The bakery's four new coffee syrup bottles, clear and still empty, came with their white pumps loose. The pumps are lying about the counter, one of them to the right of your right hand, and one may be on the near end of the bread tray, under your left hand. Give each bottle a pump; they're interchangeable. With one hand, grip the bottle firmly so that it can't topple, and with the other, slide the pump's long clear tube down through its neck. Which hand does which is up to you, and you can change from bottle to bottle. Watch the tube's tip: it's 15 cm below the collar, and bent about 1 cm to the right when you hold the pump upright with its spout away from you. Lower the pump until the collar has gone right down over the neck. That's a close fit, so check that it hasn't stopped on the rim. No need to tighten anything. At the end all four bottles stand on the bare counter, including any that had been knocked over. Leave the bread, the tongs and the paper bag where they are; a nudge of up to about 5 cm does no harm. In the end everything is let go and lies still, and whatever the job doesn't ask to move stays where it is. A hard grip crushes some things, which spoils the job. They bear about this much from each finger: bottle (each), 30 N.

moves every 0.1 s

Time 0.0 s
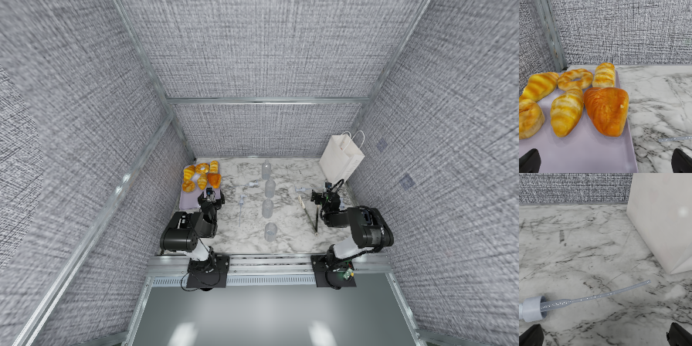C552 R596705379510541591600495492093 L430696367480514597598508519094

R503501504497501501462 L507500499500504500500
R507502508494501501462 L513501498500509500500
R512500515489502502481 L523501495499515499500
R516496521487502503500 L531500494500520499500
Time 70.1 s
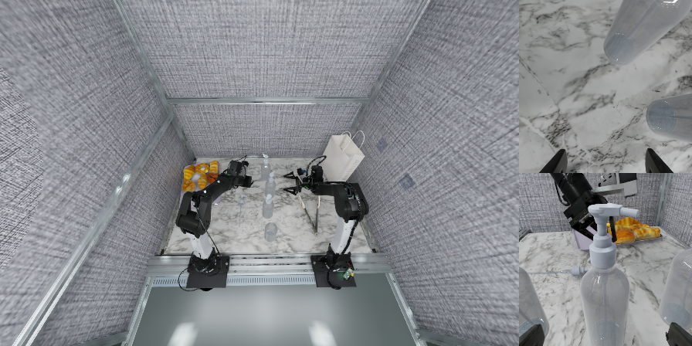C552 R534688380401513509509500600092 L483697386540577550591475466055

R495502451498492500500 L495501493488494507500
R494505447498491501500 L494506492486493508500
R494506450497492501500 L495508494488494508500
R494506448497491501500 L493512492486494509500
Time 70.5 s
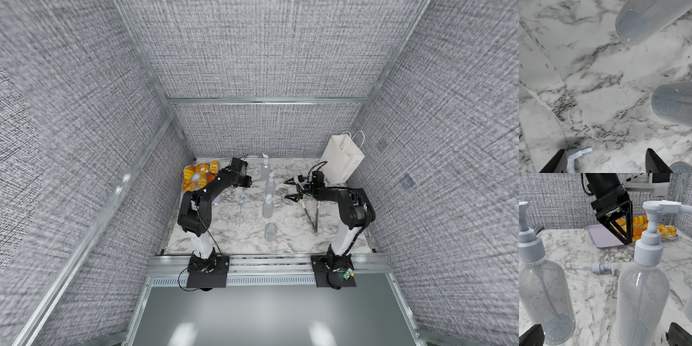C552 R533688369401514505505499600092 L480698383533585540594476474055

R494505447497491501500 L492513489484494510500
R494505451497492501500 L494510492486494509500
R495506448497491501500 L493511490486494509500
R495508446497491501500 L492512487484494510500
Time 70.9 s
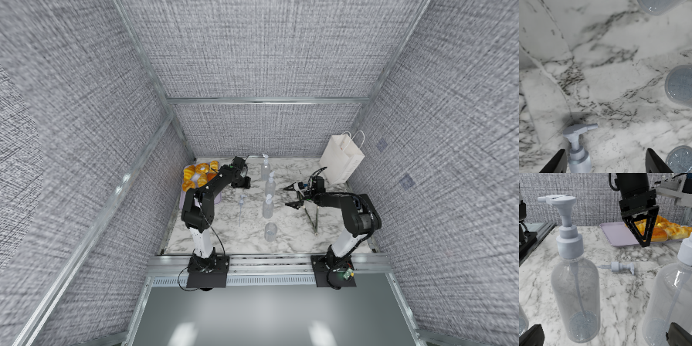C552 R532689357401516501501498600092 L478700378525593527596480482055

R496508450496491502500 L493511490486494509500
R497509447496491502500 L493512489485494510500
R497510446496491502500 L491513486484494510500
R498509449496491502500 L493511488486495509500
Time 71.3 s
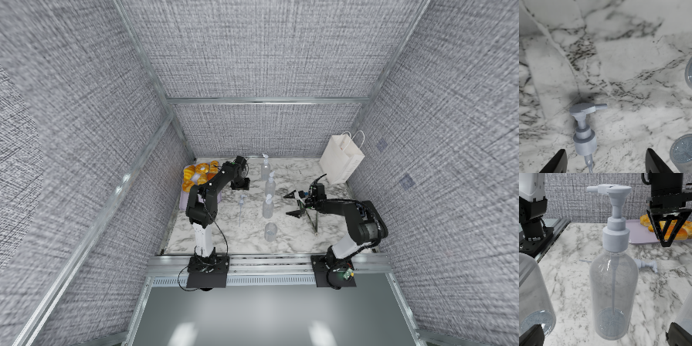C552 R532691345401517497496497600092 L475703375517598513598484490055

R498508448496491502500 L492512486485494510500
R499508451496491502500 L491511486485494510500
R499509450495491502500 L492511487485495510500
R499507461495493502500 L494509490489496508500
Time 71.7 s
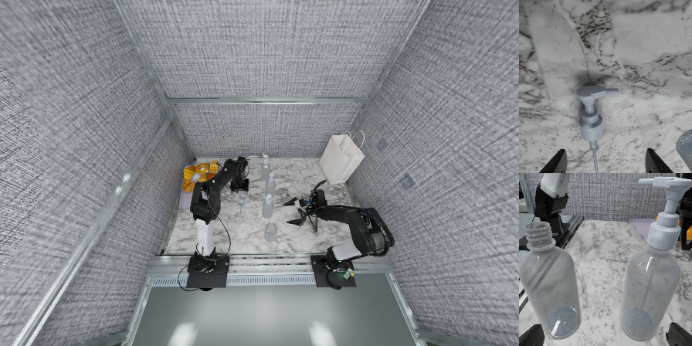C552 R531693334402517492491495600092 L473705371511599500599489496055

R500507464494493502500 L494508491490497508500
R500506467494494503500 L495507492491497508500
R500506467494494503500 L495506494492497507500
R500505468494494503500 L495507494492497507500
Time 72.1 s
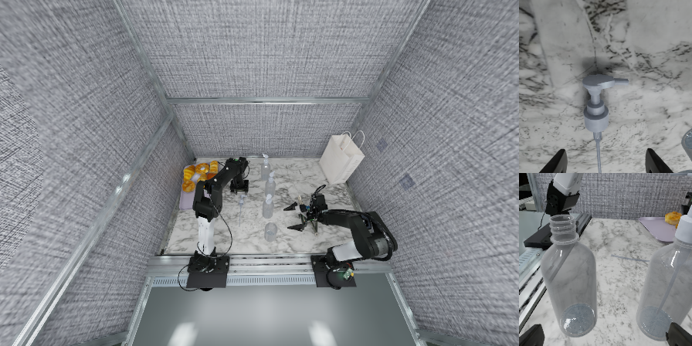C552 R532695328402518490489496599092 L472706369507599492600493500055

R500502473495494503500 L496507494493498506500
R500501475495494503500 L496506496494498506500
R501503474494494503500 L496506496495498506500
R501504473494494502500 L496506496495498506500
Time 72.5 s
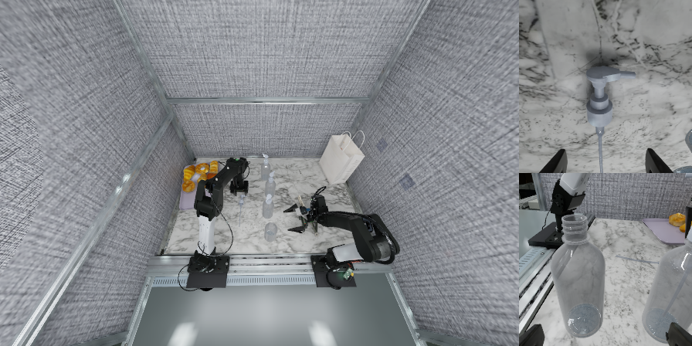C552 R532695326402518489488494599092 L471707367505599488600495501055

R501504472493494502500 L496506497495498506500
R500503475493494502500 L497506498496499505500
R501504478493495502500 L498506499497499505500
R501504480492496502500 L498505499497499504500
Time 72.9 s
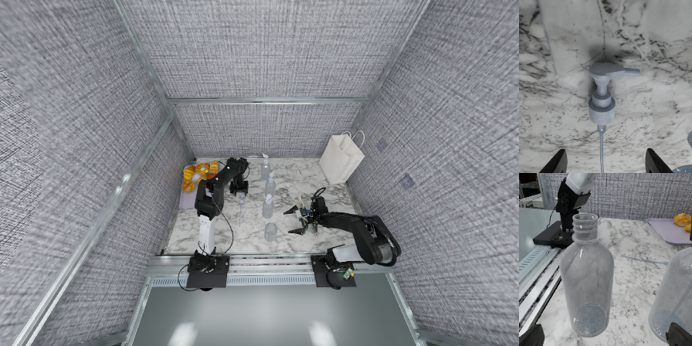C552 R532695323402518488486494599092 L471707367504599485600496502055

R501503482493496503500 L498505500498499504500
R501502482493496503500 L498505500498500504500
R500501484493496503500 L499504500498500504500
R500500487494497502500 L500502500
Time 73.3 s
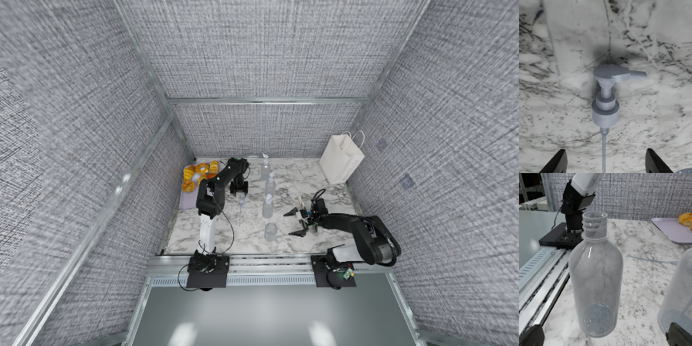C552 R532696321402517485485497599092 L471708367501599484600499503055

R500499491496498502500
R500499496
R500499498
hold
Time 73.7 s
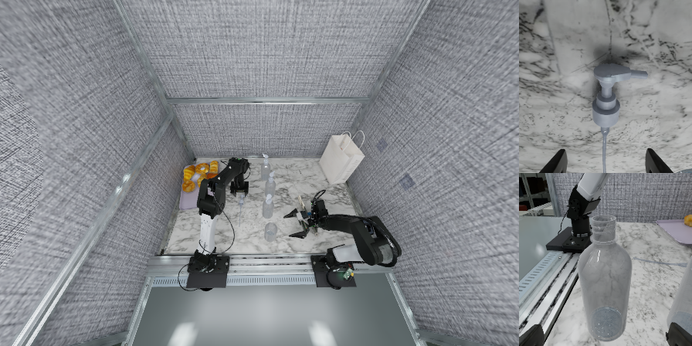C552 R532696319402515483483499599092 L471708367500599483600501503055

hold
hold
hold
R486499497 L500511498
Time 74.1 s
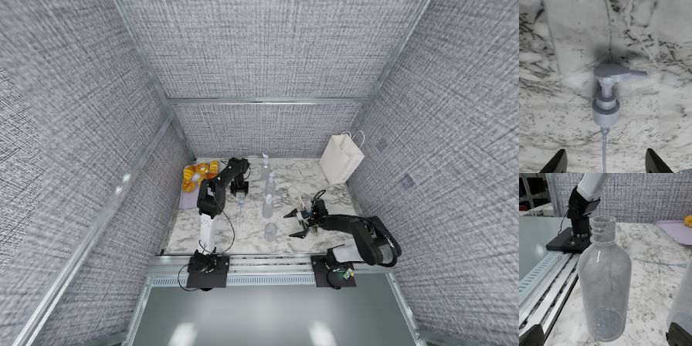C552 R532696318403514483483500598092 L471708367500599483600501503055

R471496494500500500500 L500522496
R473495498 L500522496500501499500
R467492512503506501500 L501526497
R462492515505508502500 L502528500503501498500
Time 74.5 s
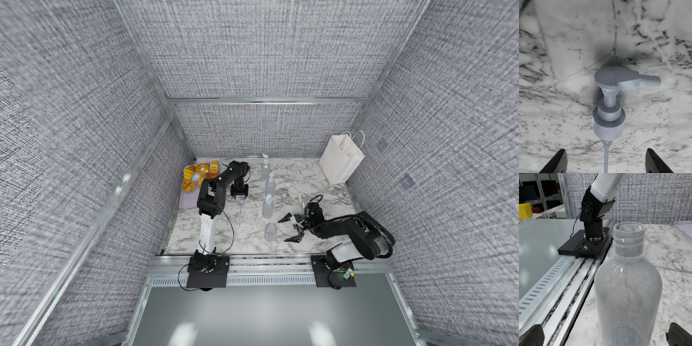C552 R523697312404514475476503597092 L470715365499598481600501503055

R464496512504508502500 L502528499502502499500
R467497514505510503500 L503525500503502499500
R469499517505511503500 L503523502503502498500
R475499517505510503500 L502519501502501499500
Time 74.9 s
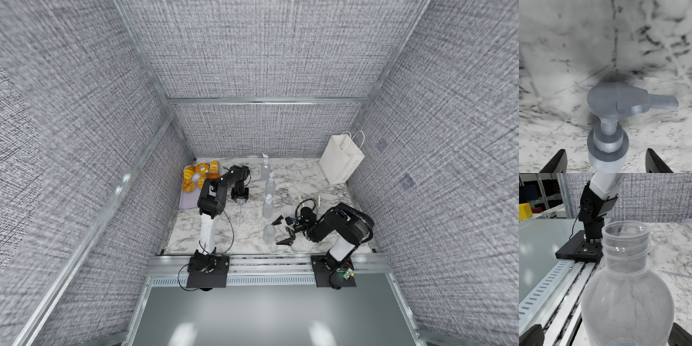C552 R514699309404515475475506597092 L470721363499598482600501502055

R482496519506509504500 L501515501
R489492520506509504495 L501510502502501499495
R491493518506508503495 L500508500501501499495
R493494515505507503491 L500506499501501499491
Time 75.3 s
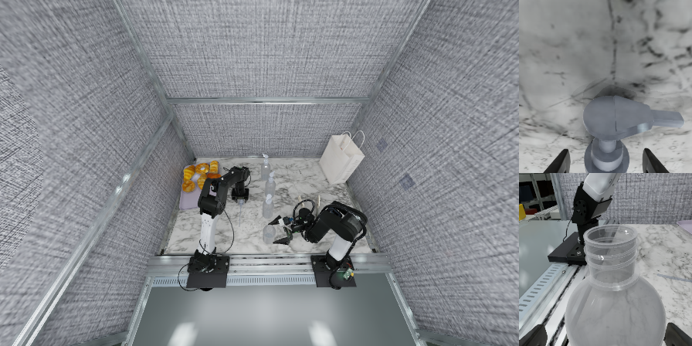C552 R511699311404514478478504597086 L470723364500599483600501502050

R493495515505506503491 L500506499500501499491
R494495514505506502491 L500505498500501499491
R495496514504505502491 L500505499500501499491
R496497511504504502491 L500504499500501499491
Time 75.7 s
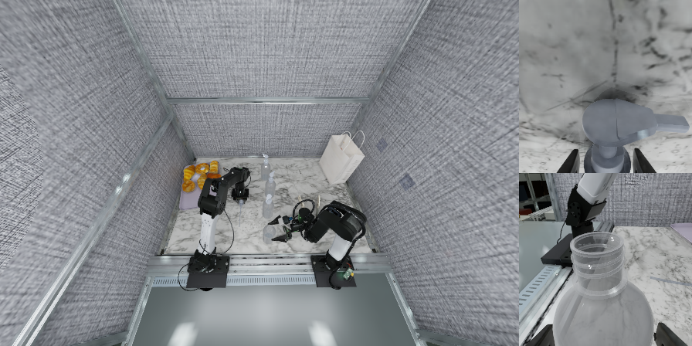C552 R510698313403513481481501598072 L470724364500599483600501502036

R497498508503503501491 L500503500500501499491
R499501505501502500491 L501496501500501499491
R500501503501501500491 L500491501500500500491
R500501501500500500491 L500478503500500500491
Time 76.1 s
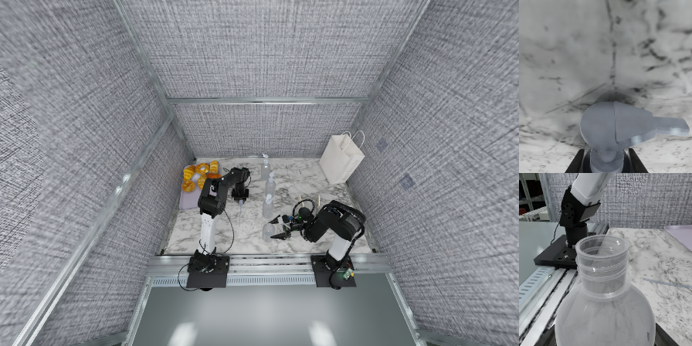C552 R510698314402513483483500599065 L470724364500599483600500501029

R500501500500500500495 L501466506500500500495
R500501500500500500495 L505454503504502498495
R501501500500500500495 L508449497507503497495
R501501500500500500506 L510445489509505496506
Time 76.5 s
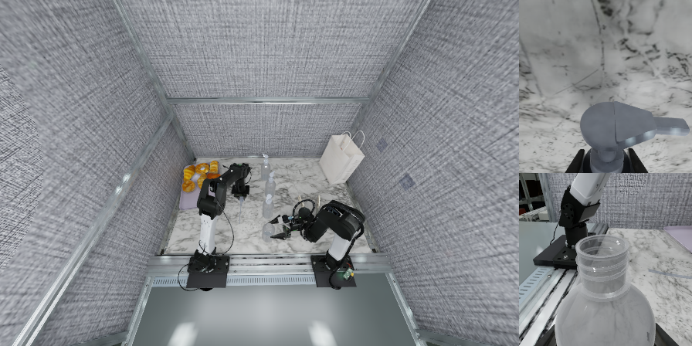C552 R510698314402513483483500599065 L472715366501599487600499499029

L509453491508504496500
L511455489509505496500
L512458486510505495500
L514457484512506494500
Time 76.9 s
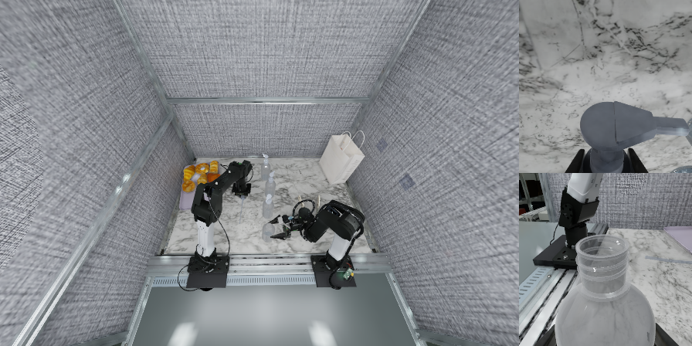C552 R510698314402513483483499599065 L476704362504600495600496493029

L517450485516507492500
L519448488519507491500
L518455491517506492500
L519457491518507491500
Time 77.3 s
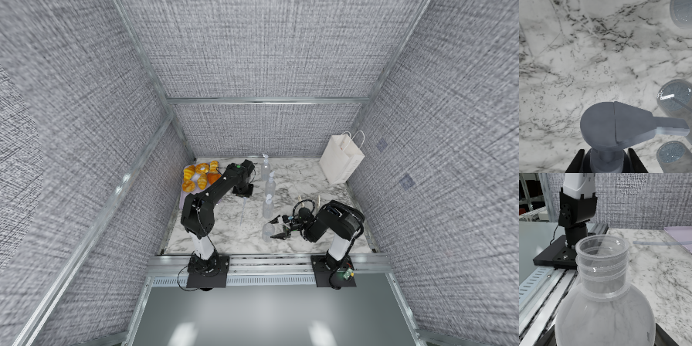C552 R510698314402513483483499599065 L481691356510599509598491484029

L518458490519507491500
L516462492517506492500
L517456492520506491500
L518454493521506490500
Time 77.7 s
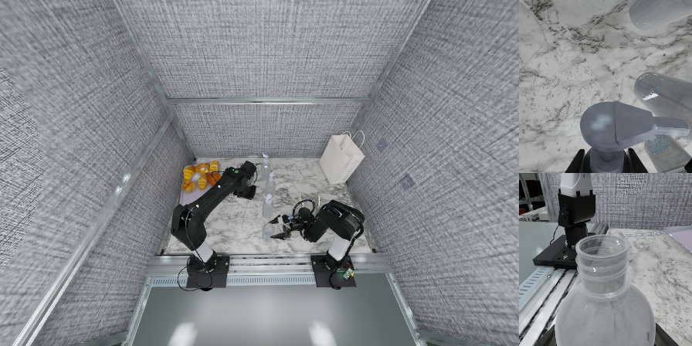C552 R510698314402513483483499599065 L486682351518596521596487475029

L515460494519505491500
L516457494520505490500
L517455494522505490500
L516461495519504491500
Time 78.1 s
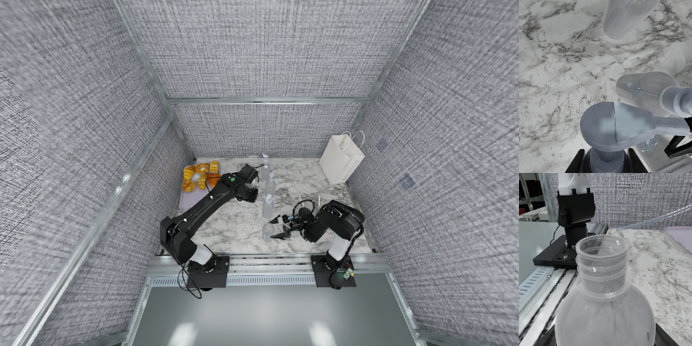C552 R510698314402513483483499599065 L491673345526591532593486465029

L517455494521505489500
L517453494522504488500
L515458495520503489500
L516454494521504487500
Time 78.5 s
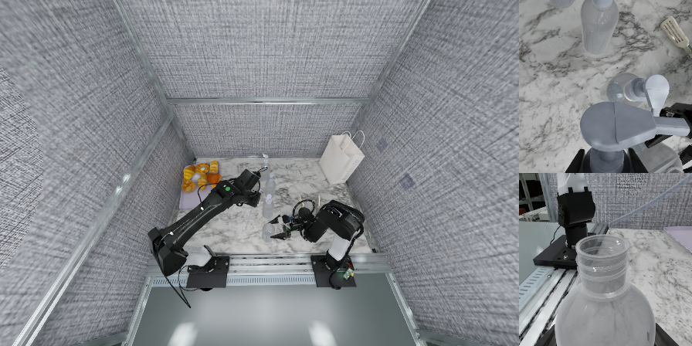C552 R510698314402513483483499599065 L495665340535584543589486456029

L516451494522504486500
L515456496520503488500
L516451494521504486500
L517448493523504485500
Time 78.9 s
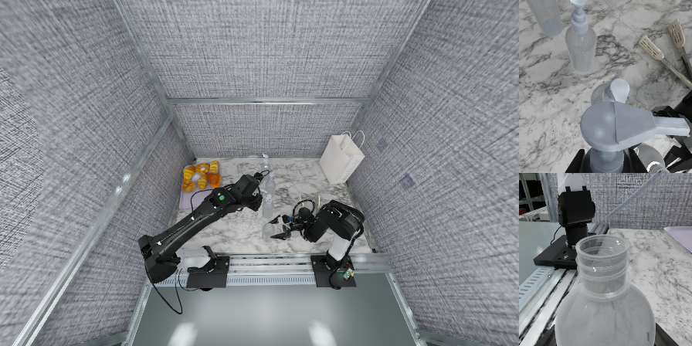C552 R510698314402513483483499598065 L499657335543574551584487448029

L514454495520503487500
L515449493522504485500
L516446493523504484500
L514452494520504485500
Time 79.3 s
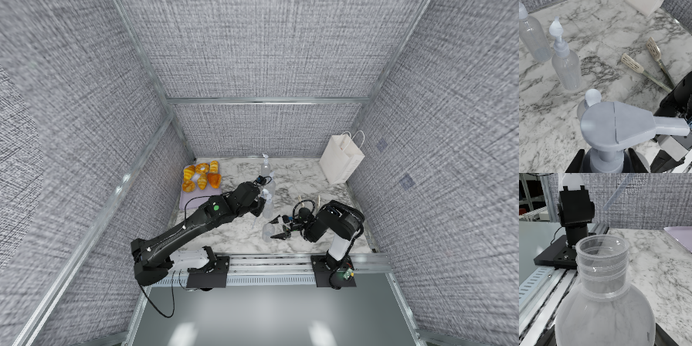C552 R510698314402513483483499598065 L504649330553563557578489439029

L514447492522504483500
L515444490523504482500
L513451492520503484500
L515448490521503482500
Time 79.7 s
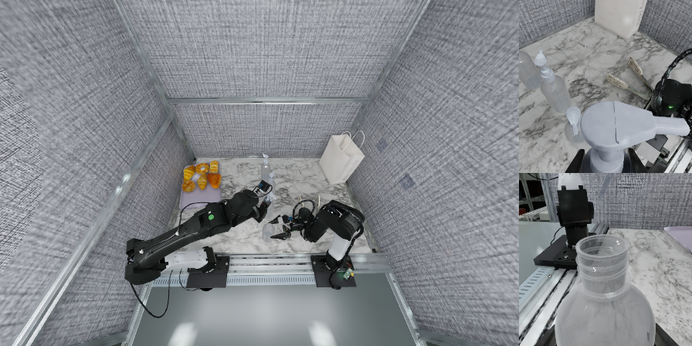C552 R510698314402513483483499598065 L508642325562550561573493432029

L516448488523504481500
L522455479525506479500
L521459480525506477500
L515460488520502478500
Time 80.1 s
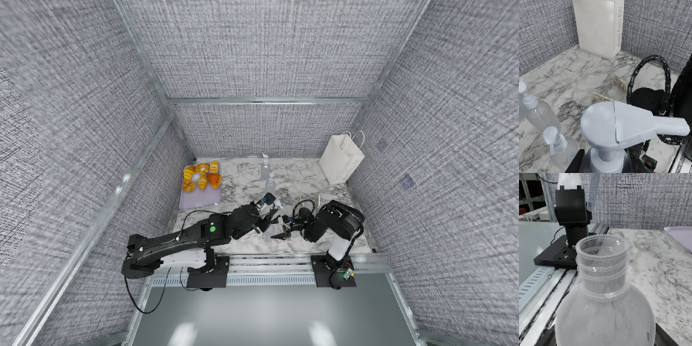C552 R510698314402513483483499598065 L515642316572535560564502423029

L507465499514499480500
L501469504509497481500
L497477505506497484500
L497479504505497485500
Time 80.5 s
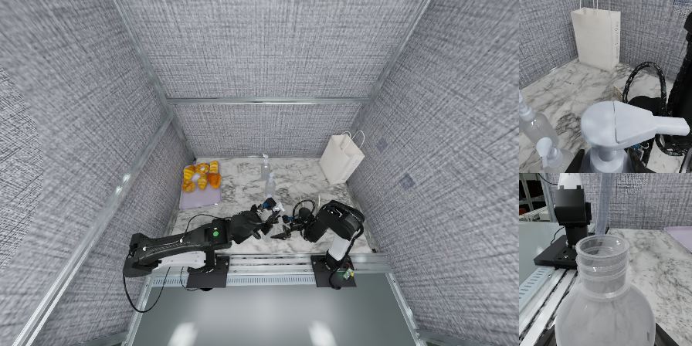C552 R510698314402513483483499598065 L517643316574527562564503423029

L498480503504498487500
L498483502504498489500
L498480502504498488500
L498479502504498488500
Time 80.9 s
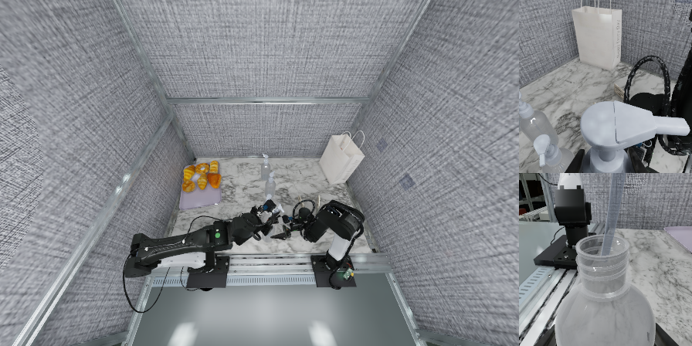C552 R510698314402513483483499598065 L517647316573526563564504424029

L497479502503499488500
L497477501503499488500
L498474501503499488500
L498473501503499488500
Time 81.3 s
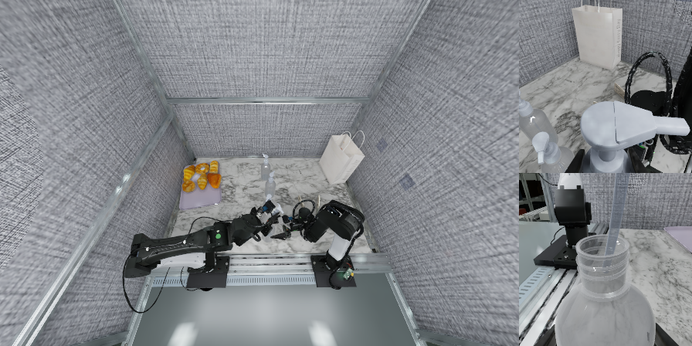C552 R510698314402513483483499598065 L517648316573526563565504424029

L498473501503499488500
L498473501503499488500
L498472501503499488500
L498471501503499488500
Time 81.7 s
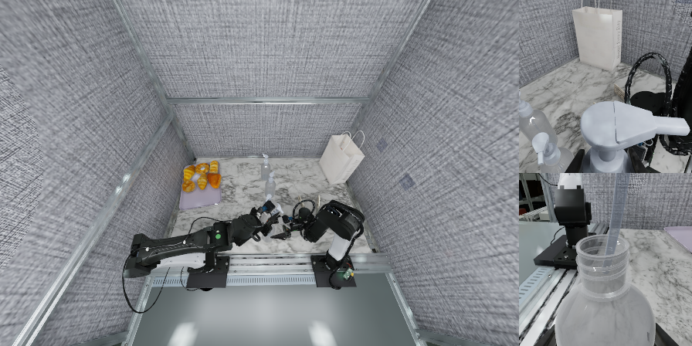C552 R510698314402513483483499598065 L516647316574524563565503424029

L498473501503499489500
L500480501502499492500
L501487501502499495500
L501493501
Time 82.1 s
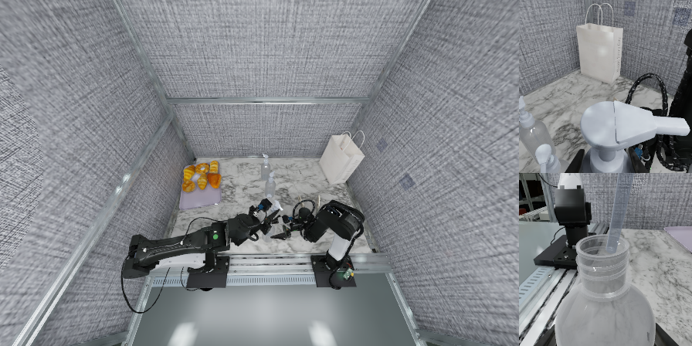C552 R510698314402513483483499598065 L516642317574517565566499425029

L501496500
hold
hold
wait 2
L498499497500500501490
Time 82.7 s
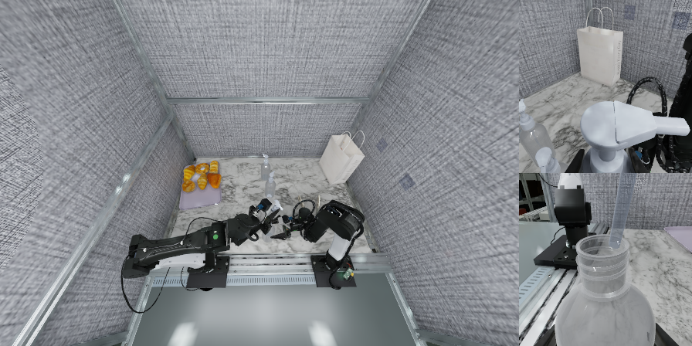C552 R510698314402513483483499598065 L516641317574516565566499425029

L496497493
L496501494
L495504497
L493518499
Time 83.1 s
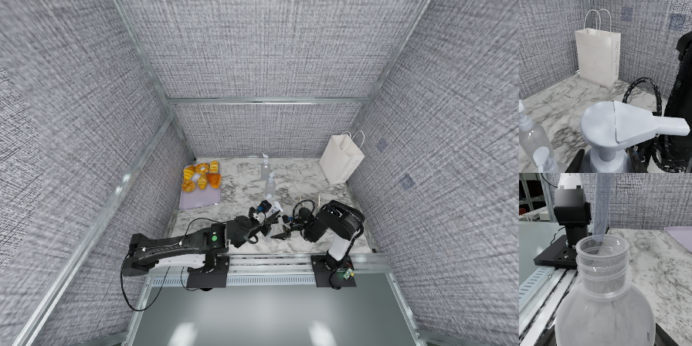C552 R510698314402513483483499598065 L516641315575515564565499424029

L492533498500499501490
L491547496501499499490
L491548496502499496490
L492542496502499493490
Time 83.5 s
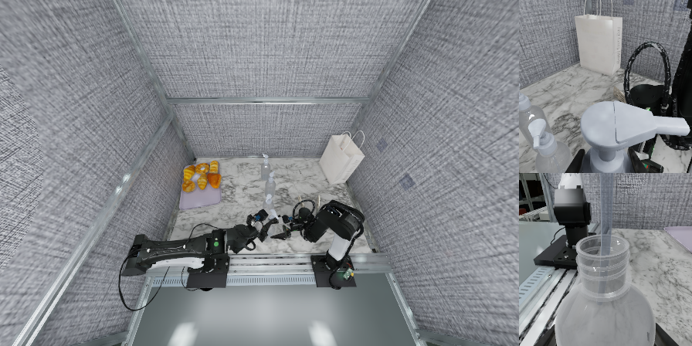C552 R510698314402513483483499598065 L513657313574516565565501424029

L494534498503499491490
L497526500503499490490
L498521500503500490490
L500516500502500491490
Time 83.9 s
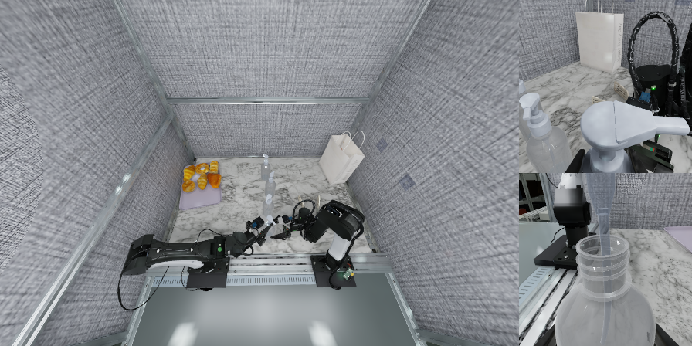C552 R510698314402513483483499598065 L512668313575511565566500425029

L500513500502500492490
L500511500502500494490
L499510500501500495490
L499510500501500497490
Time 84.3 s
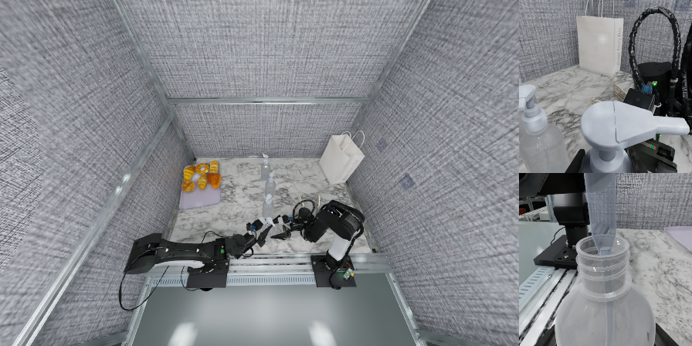C552 R510698314402513483483499598065 L512672313575506566566497425029

L499510500
L499512500
L499514500
L499514500
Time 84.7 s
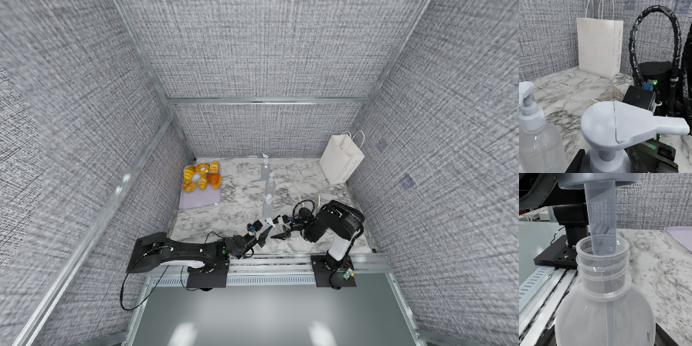C552 R510698314402513483483499598065 L513674313575504566566497425029

L498512500
L498508500
L497507500
L497508500
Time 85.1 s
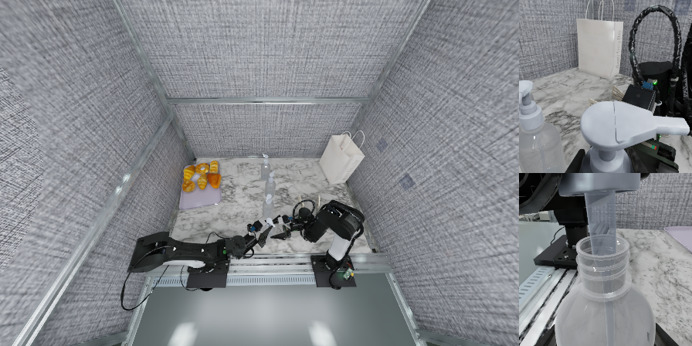C552 R510698314402513483483499598065 L513674313575503566566496425029

L497509500
L498508500
L499505500
L500503500
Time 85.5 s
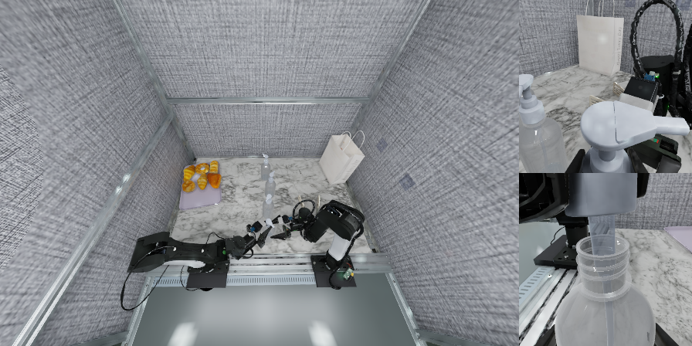C552 R510698314402513483483499598065 L512676313575504566566497425029

hold
hold
hold
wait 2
L500507500498500501490
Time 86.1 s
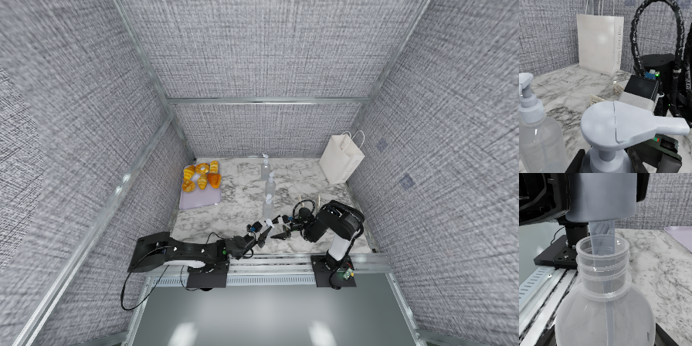C552 R510698314402513483483499598065 L512676313575505566566497425029

L500514500496500504490
L499516500496500504490
L499515500497500503490
L500513501498500502490
